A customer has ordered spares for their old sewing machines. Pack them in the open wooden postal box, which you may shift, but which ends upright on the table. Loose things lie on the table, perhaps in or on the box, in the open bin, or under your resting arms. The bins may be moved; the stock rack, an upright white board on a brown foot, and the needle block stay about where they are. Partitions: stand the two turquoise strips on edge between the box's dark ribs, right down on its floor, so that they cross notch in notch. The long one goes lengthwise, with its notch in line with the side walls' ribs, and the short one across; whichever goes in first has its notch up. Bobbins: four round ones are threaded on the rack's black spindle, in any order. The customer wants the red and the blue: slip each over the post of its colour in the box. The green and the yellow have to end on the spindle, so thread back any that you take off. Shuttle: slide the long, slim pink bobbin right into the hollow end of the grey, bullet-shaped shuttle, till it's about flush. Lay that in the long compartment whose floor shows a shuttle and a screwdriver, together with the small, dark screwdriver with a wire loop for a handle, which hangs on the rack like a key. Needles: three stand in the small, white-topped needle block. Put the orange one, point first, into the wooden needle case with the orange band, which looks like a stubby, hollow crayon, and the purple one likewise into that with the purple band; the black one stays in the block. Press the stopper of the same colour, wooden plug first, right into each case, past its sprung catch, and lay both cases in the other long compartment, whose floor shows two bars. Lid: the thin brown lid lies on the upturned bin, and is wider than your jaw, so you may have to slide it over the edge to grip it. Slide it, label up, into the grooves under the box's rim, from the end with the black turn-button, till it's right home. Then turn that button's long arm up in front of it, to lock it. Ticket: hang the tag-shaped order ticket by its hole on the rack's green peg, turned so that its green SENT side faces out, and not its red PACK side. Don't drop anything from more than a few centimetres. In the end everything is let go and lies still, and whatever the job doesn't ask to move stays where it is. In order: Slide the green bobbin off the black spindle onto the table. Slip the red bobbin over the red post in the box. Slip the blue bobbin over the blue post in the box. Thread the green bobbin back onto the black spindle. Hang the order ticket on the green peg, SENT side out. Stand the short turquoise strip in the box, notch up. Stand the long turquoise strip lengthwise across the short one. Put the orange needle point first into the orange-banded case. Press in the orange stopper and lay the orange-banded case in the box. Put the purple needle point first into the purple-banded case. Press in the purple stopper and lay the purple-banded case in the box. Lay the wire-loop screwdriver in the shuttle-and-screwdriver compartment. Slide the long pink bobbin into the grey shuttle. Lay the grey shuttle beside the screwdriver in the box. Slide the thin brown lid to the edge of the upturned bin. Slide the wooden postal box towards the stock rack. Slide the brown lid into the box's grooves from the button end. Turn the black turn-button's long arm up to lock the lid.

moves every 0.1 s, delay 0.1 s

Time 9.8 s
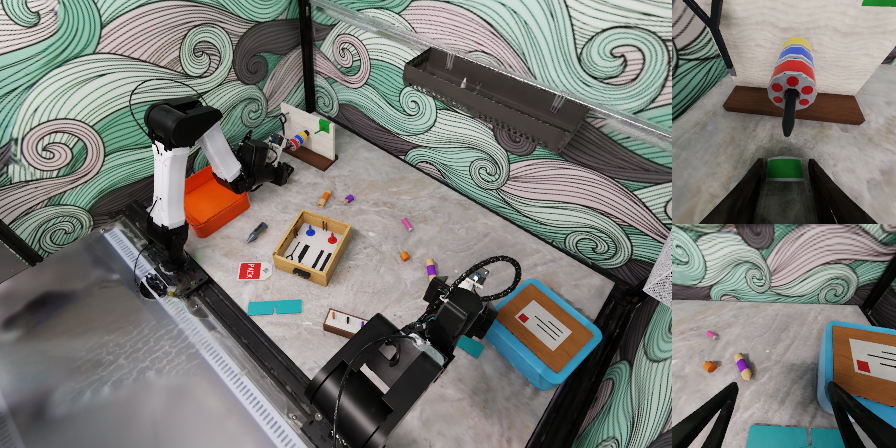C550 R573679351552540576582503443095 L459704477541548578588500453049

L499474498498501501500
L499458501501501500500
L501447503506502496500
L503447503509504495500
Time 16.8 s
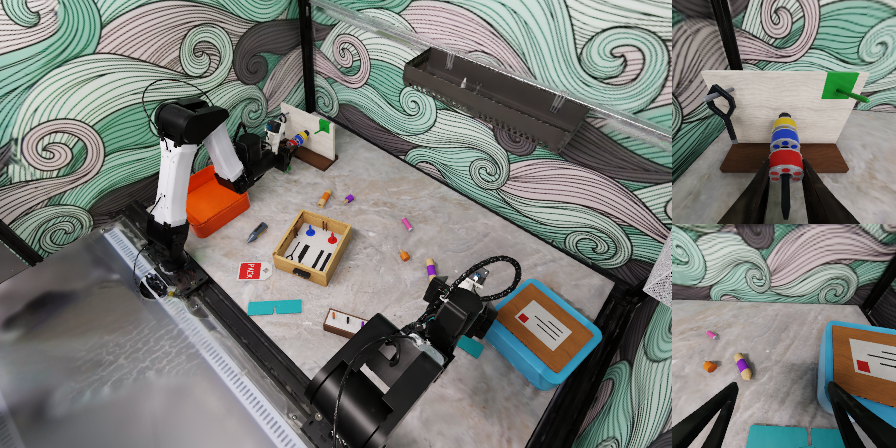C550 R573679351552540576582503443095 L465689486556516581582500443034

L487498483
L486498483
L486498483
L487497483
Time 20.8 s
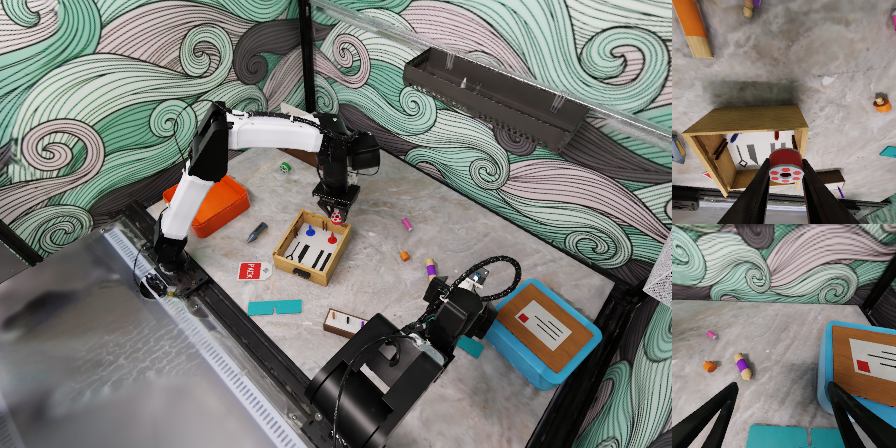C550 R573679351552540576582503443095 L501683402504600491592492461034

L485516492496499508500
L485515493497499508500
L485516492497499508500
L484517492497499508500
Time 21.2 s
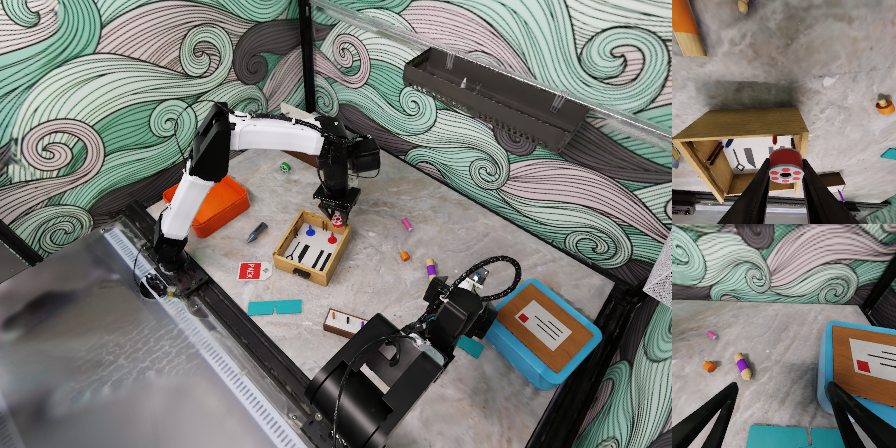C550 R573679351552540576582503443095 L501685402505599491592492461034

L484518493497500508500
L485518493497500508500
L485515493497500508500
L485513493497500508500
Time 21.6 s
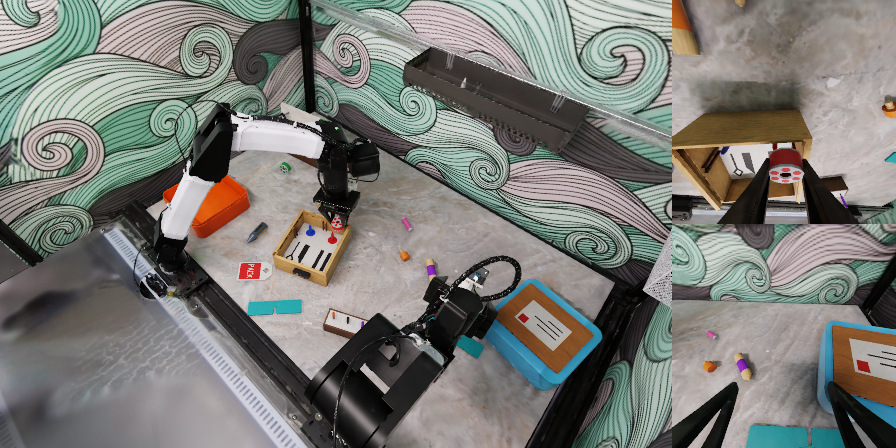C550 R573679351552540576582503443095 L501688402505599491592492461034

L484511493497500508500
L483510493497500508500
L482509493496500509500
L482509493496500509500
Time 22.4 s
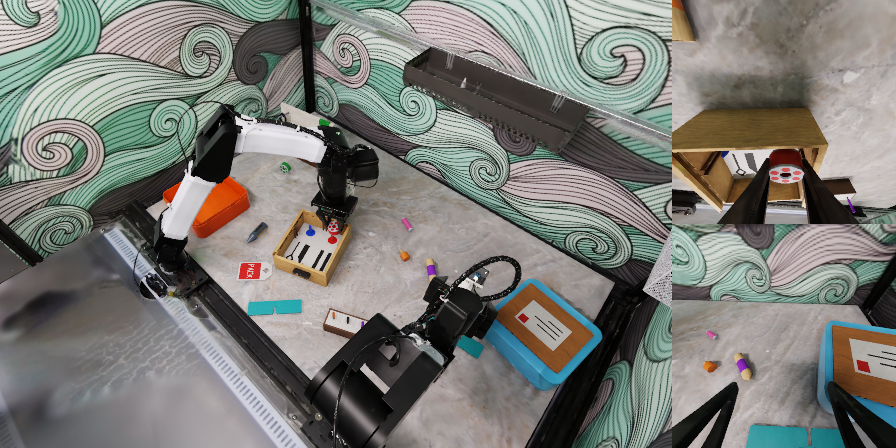C550 R573679351552540576582503443095 L497691401498599488592497461034

L500498500
L501498500
L502498501
L503498501
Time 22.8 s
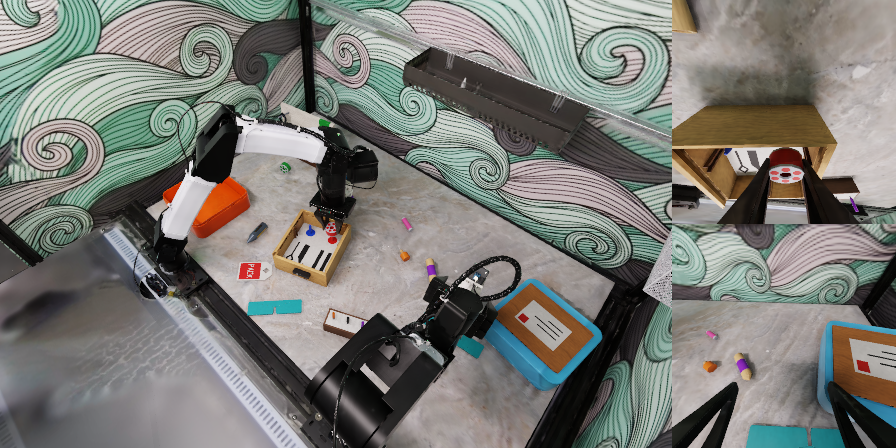C550 R573679351552540576582503443095 L497691400497599487592498461034

L502498501
L503498501
L502498501
L502498501
L502498501
L502498501
L502500500
L501502500500500500500
L501504500
L501506500
L502508500500500501500
L501510500
L501511500500500502500
L502511501500500502500
L502511500
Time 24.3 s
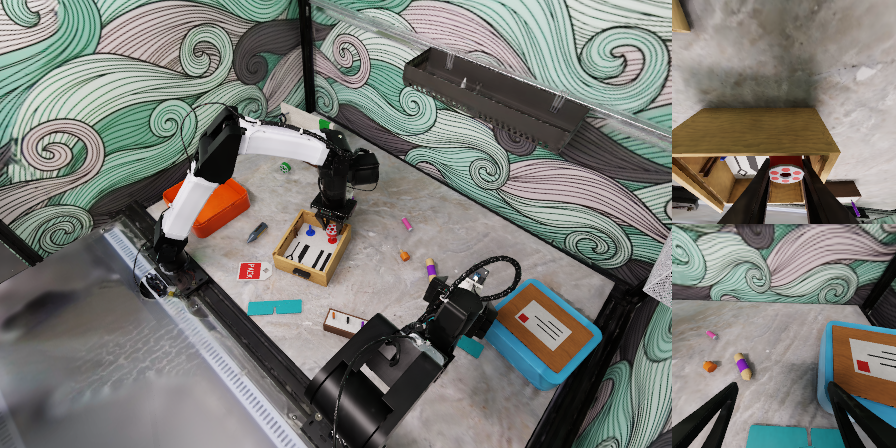C550 R573679351552540576582503443095 L497693400496599487592499461034

L502511500500500502500
L501510500
L501508501
L501505501
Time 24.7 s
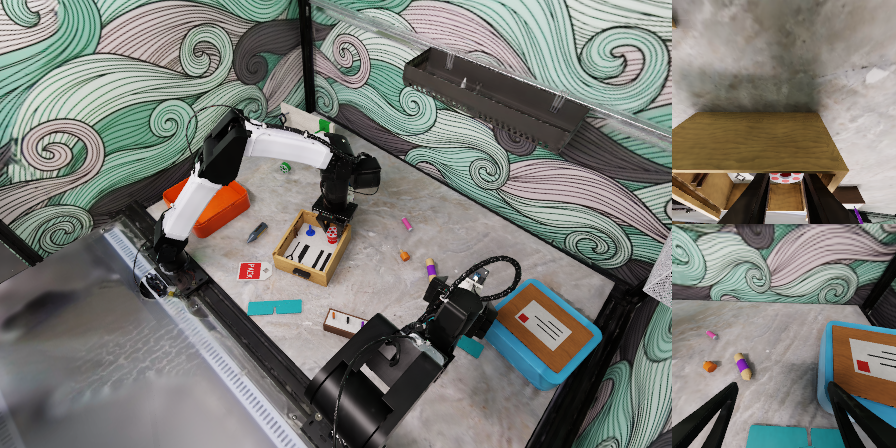C550 R573679351552540576582503443095 L497696400494599486592500461034

L501504501
L501504501
L501503501
L501503501
L501503501
L500502500
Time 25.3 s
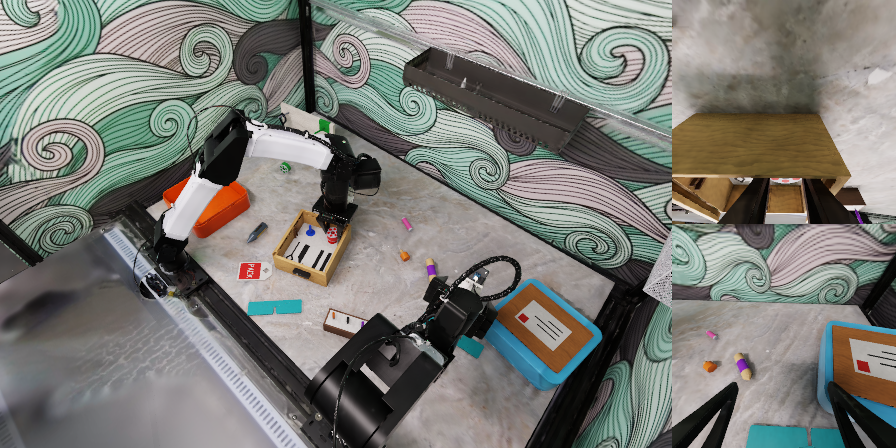C550 R573679351552540576582503443095 L497697400494599486592501461034

L500502500
hold
hold
L499501500500500501514
L499501500500500501506
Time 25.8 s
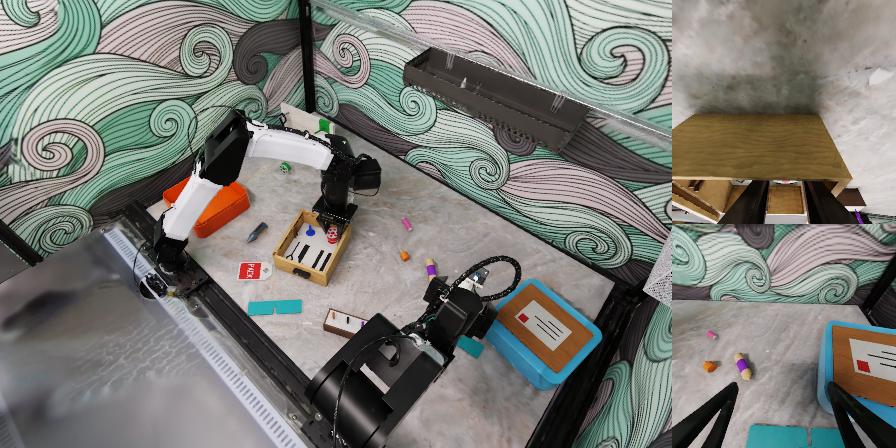C550 R573679351552540576582503443095 L497697400494599486592500461037

hold
hold
hold
hold
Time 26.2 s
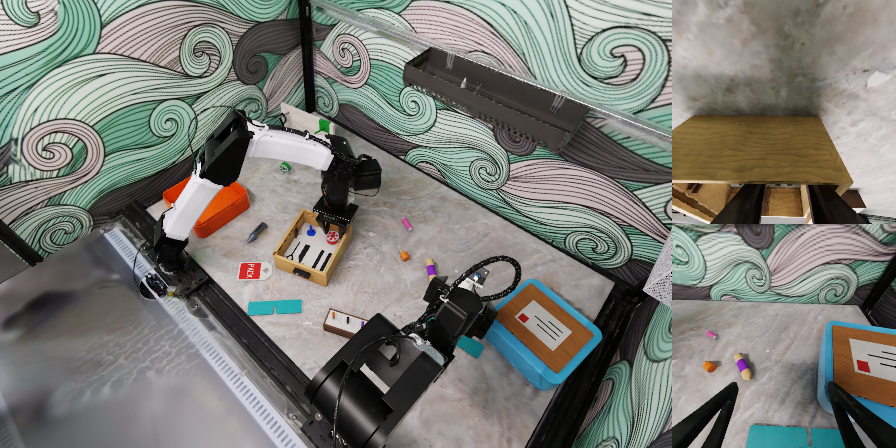C550 R573679351552540576582503443095 L498697401494599487592501461040

hold
L498488499
L497477499
L499464500
L499457501501500499500
L495461511505500497500
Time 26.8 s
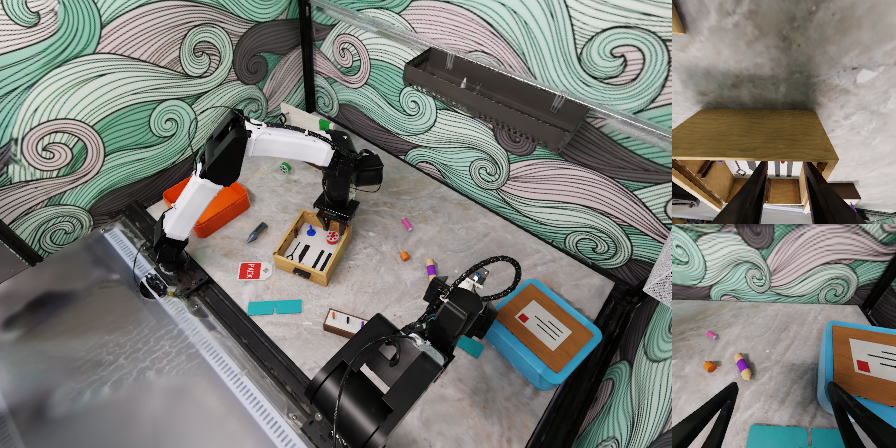C550 R573679351552540576582503443095 L499692401494599487592500461040

L490469520509500495500
L485473532515501492500
L485471543520502487500
L491474539518502487500
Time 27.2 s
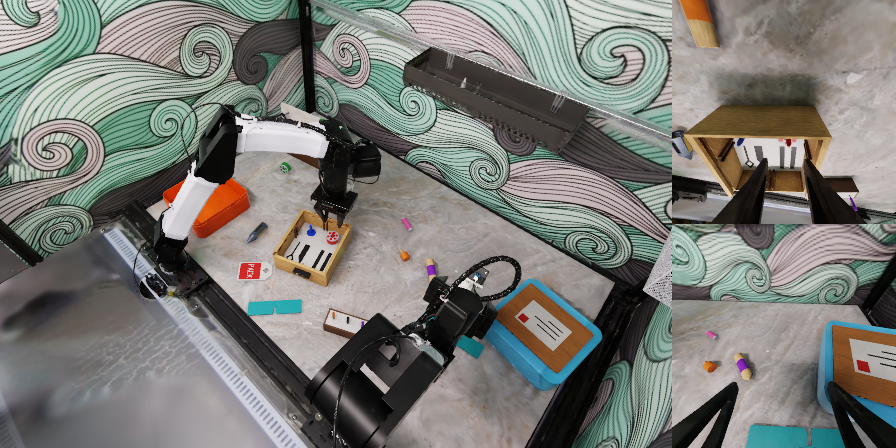C550 R573679351552540576582503443095 L495686405496600495592502461040

L494475544520502485505
L496477545522503484505
L495481537519503487500
L496476543521503485500
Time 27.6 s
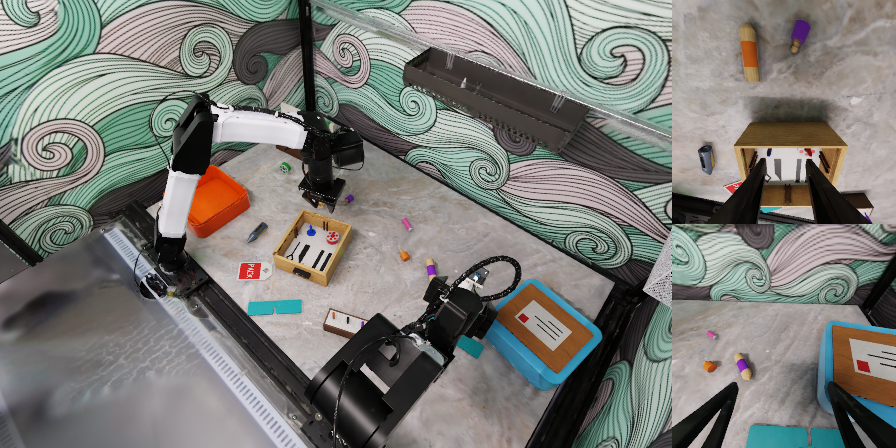C550 R573679351552540576582503443095 L490684415504599510592500460044

L498474547524504483500
L498478539520504486500
L498476544522504485500
L499476549525504483500
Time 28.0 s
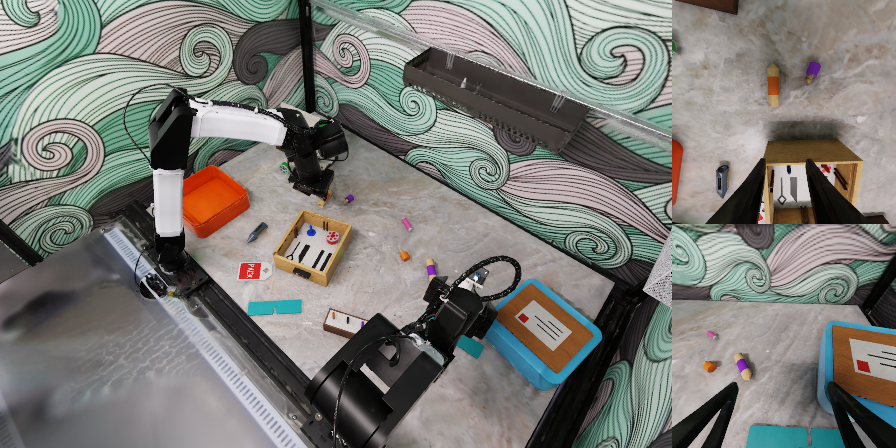C550 R573679351552540576582503443095 L487682424514596524591497458044

L498479540521503485500
L498476544523503484500
L500473548526504482500
L500475541523503485500
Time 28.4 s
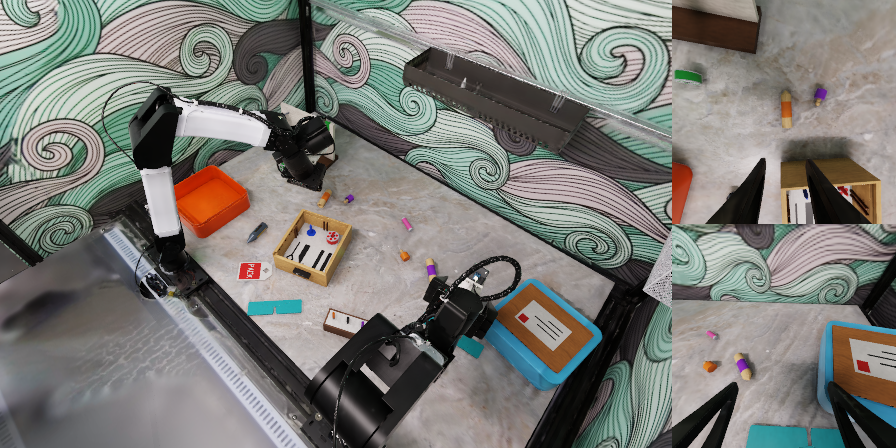C550 R573679351552540576582503443095 L482683434523590537589495455044

L498472545525502485505
L500468549528503483505
L500471541524503485500
L497468546526503484500
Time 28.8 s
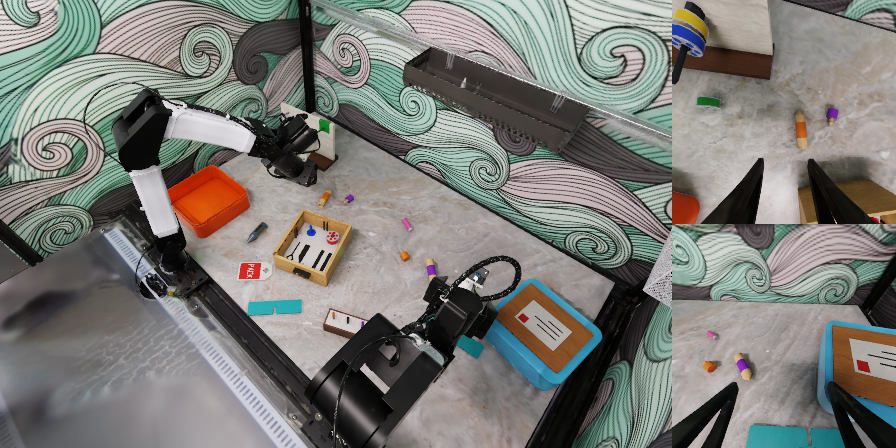C550 R573679351552540576582503443095 L478684442529583548588496453048

L499464549529504482500
L500466540525503484500
L499463543527503483500
L501459546529505480500
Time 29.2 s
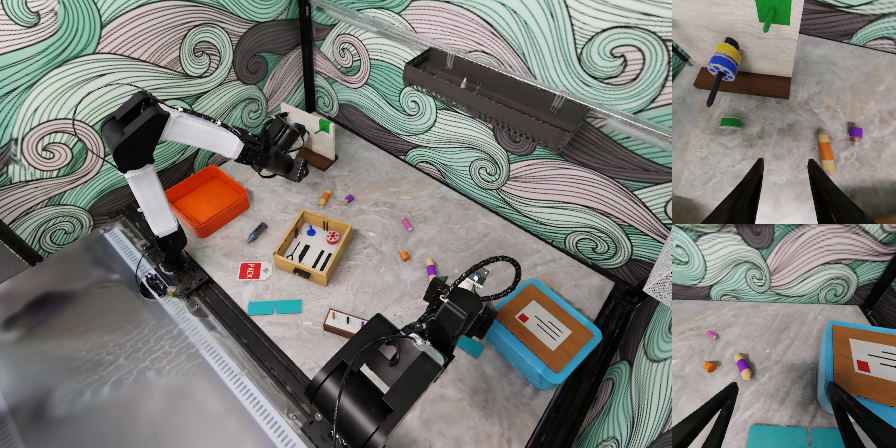C550 R573679351552540576582503443095 L473685453535573559588497452048

L496460550532506479505
L492459554534506479505
L496456554537507479500
L497457552538508480500
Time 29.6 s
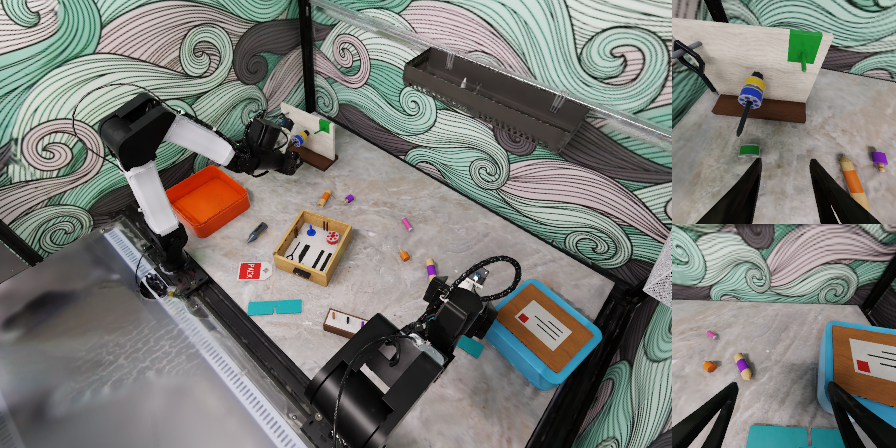C550 R573679351552540576582503443095 L468685468545553572586496450052

L501456537532507483500
L500451532531506484500
L498450531532505484500
L497462531529504486500
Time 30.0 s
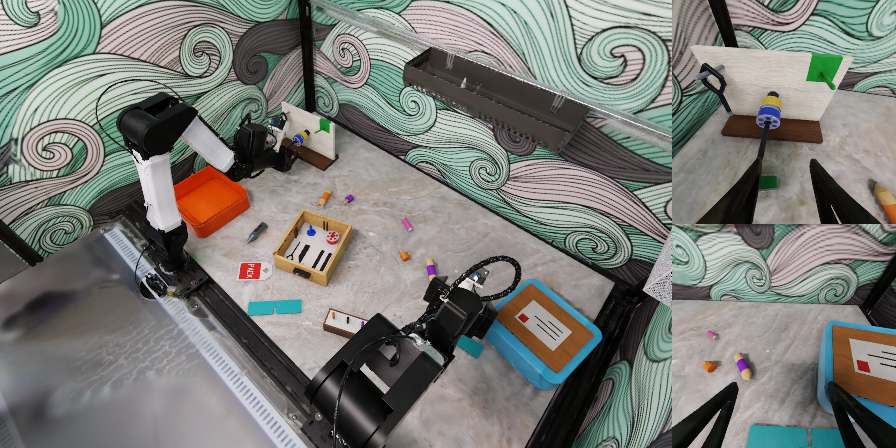C550 R573679351552540576582503443095 L465686478552537577584497446052

L497472525525502489500
L500477514520503492500
L503472510519503492500
L503468508518502492500
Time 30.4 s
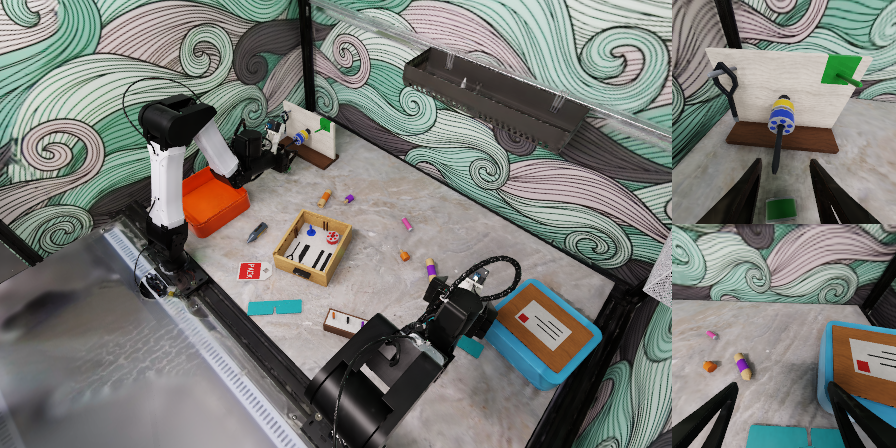C550 R573679351552540576582503443095 L464690483554528579583498445052

L501470508515501493500
L500472507514501494500
L499475506513501495500
L499478506512501496500
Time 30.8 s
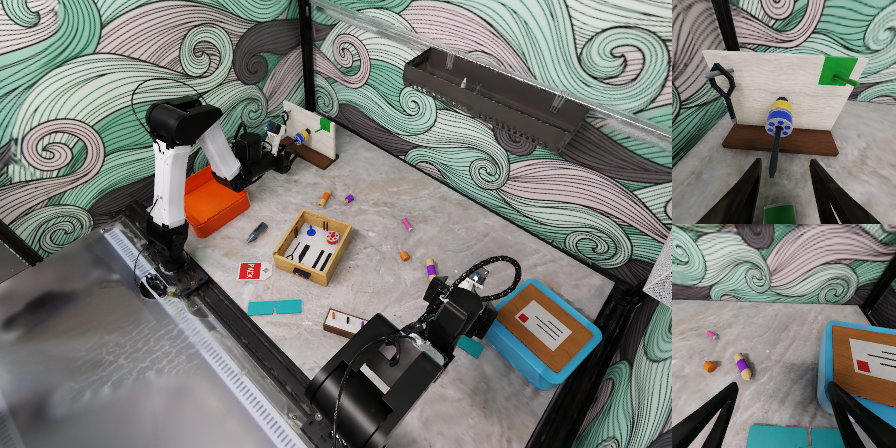C550 R573679351552540576582503443095 L464691483555526580583497444052

L499479506511500496500
L499479506511500496500
L499477506512500496500
L499475506512500496500
